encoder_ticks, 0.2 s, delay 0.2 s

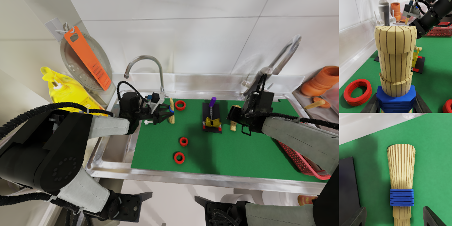R joints -10 95 53 -9 3 10, 406 -315 64, 60 -17 -78, -34 -94 -6, 68. L joints -7 107 45 41 65 18, 380 29 126, 28 -95 -15, -96 -29 1, 38. Camera 78 -2 556, 55 7 -83, 7 -100 -3
1930,3132,2648,1943,2084,2159,68,1968,3265,2561,2519,2786,2253,38

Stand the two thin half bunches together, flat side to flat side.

1928,3145,2638,1981,2115,2136,69,1973,3279,2541,2549,2803,2263,0
